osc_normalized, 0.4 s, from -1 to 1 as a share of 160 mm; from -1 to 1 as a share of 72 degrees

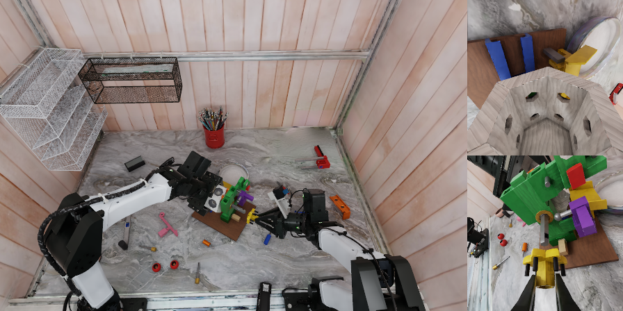R 234 -146 102, 29 89 -36, 74 -45 -50, 18. L 323 3 101, 28 -45 -85, 74 -46 48, 87. Camera -115 -55 858, 63 -1 -77, -3 -100 -1

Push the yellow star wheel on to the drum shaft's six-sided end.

[0.026, 0.059, -0.004, 0.008, -0.010, -0.014, 0.93, 0.000, 0.000, 0.000, 0.000, 0.000, 0.000, -0.33]
